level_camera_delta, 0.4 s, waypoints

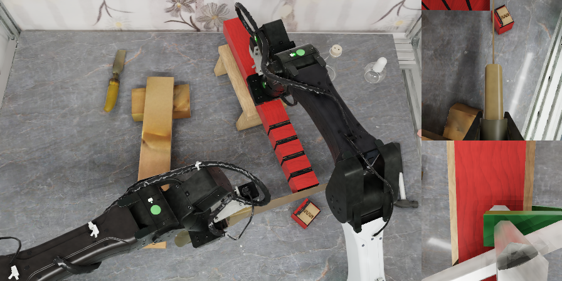R 121 834 487, -11 94 32, 95 0 32, 50. L 14 800 177, 46 88 14, 32 -2 -95, 25. Camera 958, -1 92 40, 100 1 0

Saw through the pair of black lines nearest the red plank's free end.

R501507500499500500459 L551465519504500493475
